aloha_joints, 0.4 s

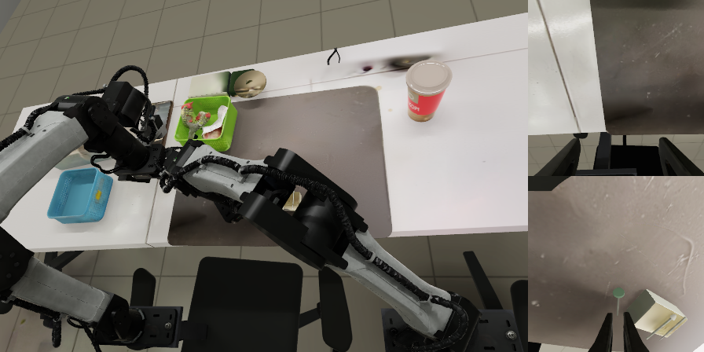R joints 58 135 111 -72 13 24, 255 36 34, 13 -20 -97, 56 -79 24, 11. L joints -13 99 80 -71 0 -9, 302 240 121, -1 0 -100, -6 -100 0, 69. Camera -27 -189 717, 44 27 -86, 4 -96 -28
[-0.231, 1.730, 1.389, -1.242, 0.000, -0.163, 0.74, 1.020, 2.355, 1.940, -1.265, 0.218, 0.422, 0.11]

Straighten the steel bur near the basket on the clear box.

[-0.231, 1.730, 1.389, -1.242, 0.000, -0.163, 0.75, 1.018, 2.353, 1.930, -1.262, 0.219, 0.421, 0.11]
